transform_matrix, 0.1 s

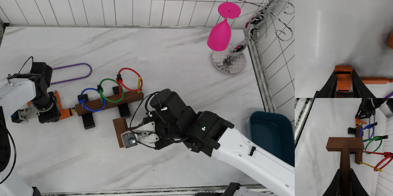R 212 -26 184, 25 53 -81, 87 24 42, 20. L 317 293 14, -2 -1 -100, 94 34 -2, 30. Camera 0 11 849, 42 -7 -90, -3 -100 6
right matrix: -0.422 0.872 0.247 0.212 0.813 0.245 0.528 -0.026 0.400 0.424 -0.813 0.184; gripper: 0.020
left matrix: -0.339 0.941 -0.018 0.317 0.941 0.339 -0.009 0.293 -0.003 -0.020 -1.000 0.014; gripper: 0.030

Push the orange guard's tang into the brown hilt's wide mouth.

right matrix: -0.422 0.872 0.247 0.212 0.814 0.245 0.526 -0.026 0.398 0.423 -0.814 0.183; gripper: 0.008
left matrix: -0.333 0.943 -0.014 0.318 0.943 0.333 -0.015 0.293 -0.009 -0.018 -1.000 0.028; gripper: 0.018
